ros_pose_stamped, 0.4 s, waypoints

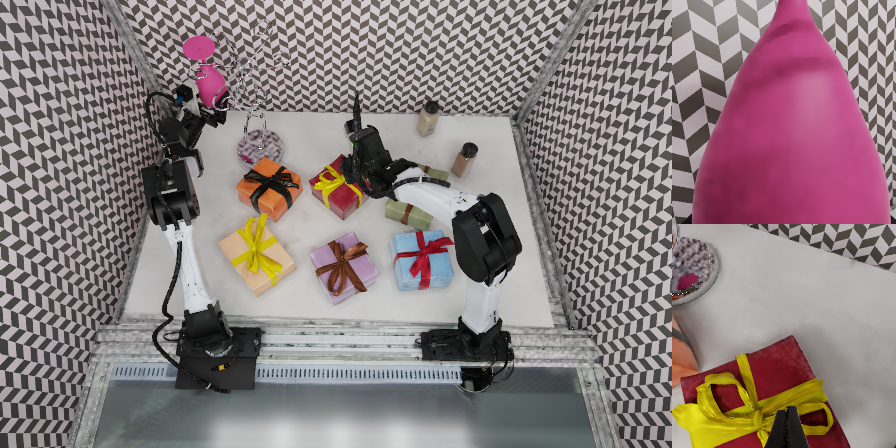R 445 -17 158, 69 29 -66, 39 -92 0, 0. L 643 368 209, 85 -45 27, -44 -89 -8, 81. Camera -184 20 1004, 46 0 -89, 1 -100 0
right_pose: {position: {x: 0.4452, y: -0.0172, z: 0.1576}, orientation: {x: -0.894, y: -0.179, z: -0.403, w: 0.081}}
right_gripper: {position: 0.0000}
left_pose: {position: {x: 0.6431, y: 0.3680, z: 0.2091}, orientation: {x: 0.579, y: -0.170, z: 0.782, w: 0.159}}
left_gripper: {position: 0.0806}

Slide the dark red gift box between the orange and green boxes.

right_pose: {position: {x: 0.3757, y: -0.1379, z: 0.1908}, orientation: {x: -0.913, y: -0.170, z: -0.365, w: 0.065}}
left_pose: {position: {x: 0.5837, y: 0.4177, z: 0.2159}, orientation: {x: 0.612, y: -0.093, z: 0.785, w: 0.016}}
left_gripper: {position: 0.0764}
